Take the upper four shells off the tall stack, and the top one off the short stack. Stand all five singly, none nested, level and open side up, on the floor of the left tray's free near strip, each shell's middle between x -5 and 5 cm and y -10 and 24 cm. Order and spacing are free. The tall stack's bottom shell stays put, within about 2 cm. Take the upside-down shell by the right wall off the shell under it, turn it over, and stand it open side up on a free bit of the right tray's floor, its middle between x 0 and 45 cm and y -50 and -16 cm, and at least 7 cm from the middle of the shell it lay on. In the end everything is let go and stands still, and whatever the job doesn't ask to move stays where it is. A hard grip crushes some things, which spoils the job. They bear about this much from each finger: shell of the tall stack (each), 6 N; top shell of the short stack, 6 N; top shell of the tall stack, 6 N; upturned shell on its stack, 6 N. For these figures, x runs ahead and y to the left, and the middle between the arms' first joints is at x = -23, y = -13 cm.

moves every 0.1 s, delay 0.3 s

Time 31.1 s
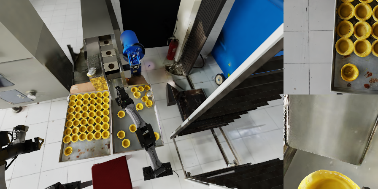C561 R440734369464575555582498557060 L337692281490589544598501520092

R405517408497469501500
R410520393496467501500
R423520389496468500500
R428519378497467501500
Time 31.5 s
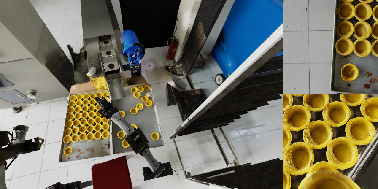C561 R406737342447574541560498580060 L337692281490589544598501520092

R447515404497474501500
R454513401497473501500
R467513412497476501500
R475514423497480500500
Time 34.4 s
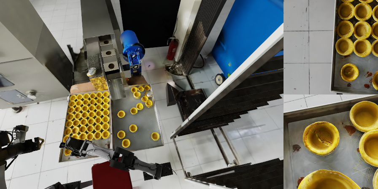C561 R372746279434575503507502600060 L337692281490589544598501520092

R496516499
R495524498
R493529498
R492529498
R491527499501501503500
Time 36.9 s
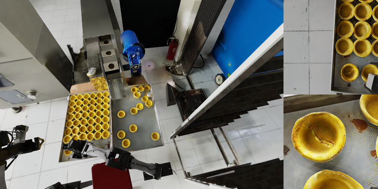C561 R369760279434575503507501600076 L337692281490589544598501520092

R534439502
R521455503
R512475505
R513489505
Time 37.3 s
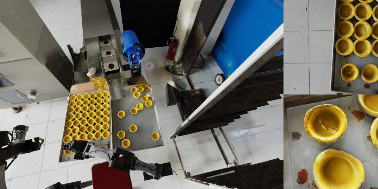C561 R378748276434575503506502600076 L337692281490589544598501520092

R512489505
R511487506
R509485505
R506485504
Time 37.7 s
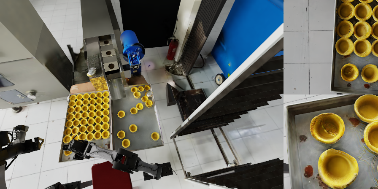C561 R379746277434575503507502600076 L337692281490589544598501520092

R503486501
R500492499
hold
R499502499
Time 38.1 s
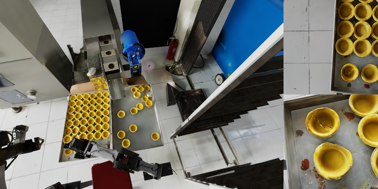C561 R381743278434575504508502600076 L337692281490589544598501520092

R499502499
R499502500
R499502500
R499502500
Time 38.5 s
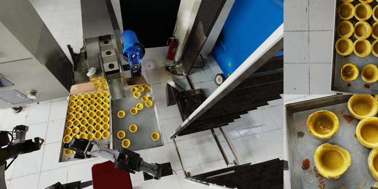C561 R381742278434575504507501600076 L337692281490589544598501520092

R499501500
R499502500
R499502500
R499502500
R500502507500501500500
R505502526500506500500
R514502555500513500500
R527502589500521500500
R543502617499529499500
R560502633499535499500
R544502593499526499500
R556503593499528499500
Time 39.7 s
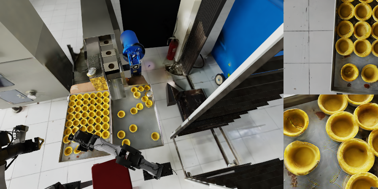C561 R389742300436575515523501597076 L337692281490589544598501520092

R572505598498531499500
R600507614497537499500
R582507591497531499500
R594510586497532498500
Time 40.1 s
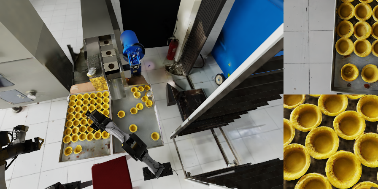C561 R408741334443575534551500586076 L337692281490589544598501520092

R598513573496531498500
R611515569495533499500
R587516551496526498500
R588516544496526498500
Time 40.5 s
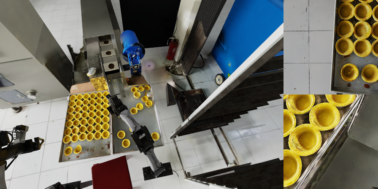C561 R440738365458574552578500563076 L337692281490589544598501520092

R575516533496522499500
R567515526496520500500
R556515520496517499500
R535515512496512499500
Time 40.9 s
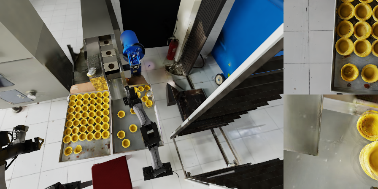C561 R471739381474575561592500539076 L337692281490589544598501520092

R512514505497506499500
R498515501497503500500
R496515501497502500500
R497515501497502500500
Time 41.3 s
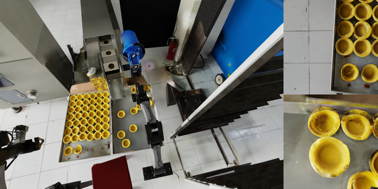C561 R487739386483575564597500526076 L337692281490589544598501520092

R497515501497502500500
R497513501497502500500
R497507501
R498501501
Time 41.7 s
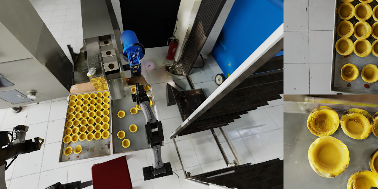C561 R487741386483576563597501525076 L337692281490589544598501520092

R500497501
hold
hold
hold
